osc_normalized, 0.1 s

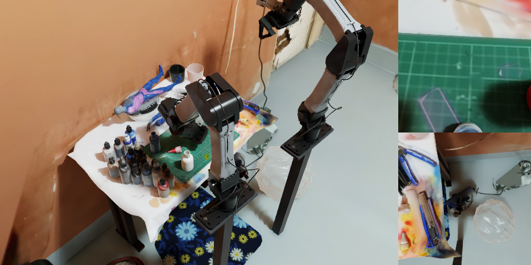R 269 -255 302, 44 0 -90, 0 -100 0, 92. L 269 60 17, 10 -70 -71, -99 -15 0, 20. Camera -404 688 1018, 50 -45 -74, -67 -74 0

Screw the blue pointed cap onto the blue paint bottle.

[0.000, 0.000, 0.000, 0.000, 0.000, 0.000, -1.00, 0.015, 0.000, 0.081, 0.003, -0.007, 0.007, 0.83]
